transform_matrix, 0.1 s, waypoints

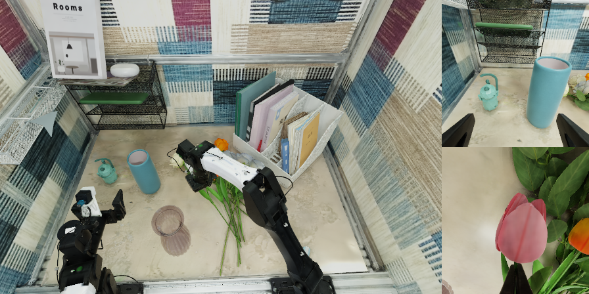R 356 22 64, 9 6 -99, 52 -85 -1, 4. L 265 324 197, 100 1 -10, 1 -100 0, 92. Camera -109 -34 886, 63 -3 -78, -4 -100 0
right matrix: 0.850 0.520 0.087 0.356 0.517 -0.854 0.059 0.022 0.105 -0.005 -0.994 0.064; gripper: 0.004
left matrix: 0.096 0.011 0.995 0.265 0.005 -1.000 0.011 0.324 0.995 0.004 -0.096 0.197; gripper: 0.092

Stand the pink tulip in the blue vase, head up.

right matrix: 0.830 0.534 0.160 0.348 0.520 -0.845 0.123 0.017 0.201 -0.019 -0.979 0.133; gripper: 0.000
left matrix: 0.098 0.010 0.995 0.265 0.001 -1.000 0.010 0.324 0.995 0.000 -0.098 0.197
